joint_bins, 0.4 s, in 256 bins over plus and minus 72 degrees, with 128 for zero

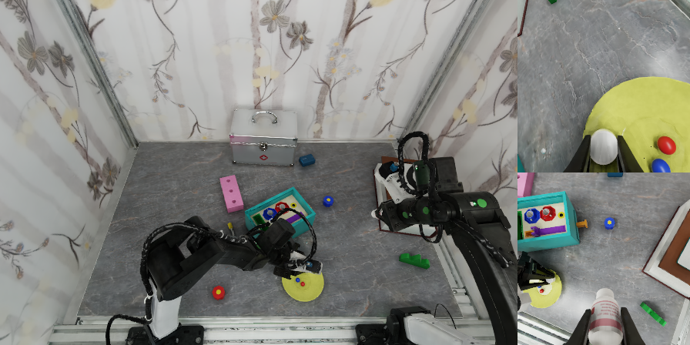R joints 5 61 75 -71 -8 -14, 241 -259 264, 49 19 -85, 36 -93 0, 28. L joints -54 109 49 13 26 51, 194 -84 28, -1 -74 -67, -89 32 -33, 25. Camera -127 59 881, 63 -1 -78, -1 -100 0

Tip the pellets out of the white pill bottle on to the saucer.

128 128 128 128 128 128 0 128 128 128 128 129 128 99
